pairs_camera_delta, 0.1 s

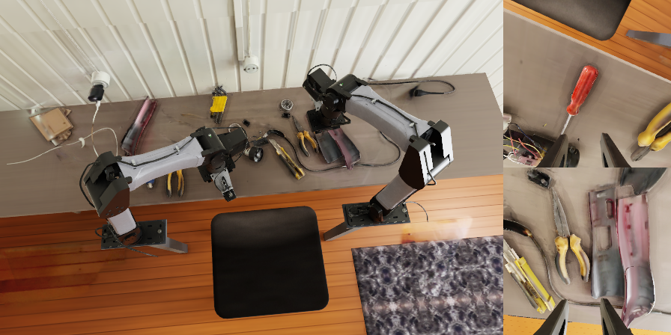R 220 -128 982, 0 22 97, 97 -24 6, 32. L -109 15 976, -3 27 96, -89 43 -15, 33. Camera 1011, -1 -32 -95

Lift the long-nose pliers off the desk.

R: position x=-23 y=+17 z=+31 rotation rx=-4.3 ry=+1.1 rz=+0.0 grip=-1 | L: position x=-1 y=-3 z=-16 rotation rx=-3.6 ry=-0.9 rz=-8.6 grip=+1
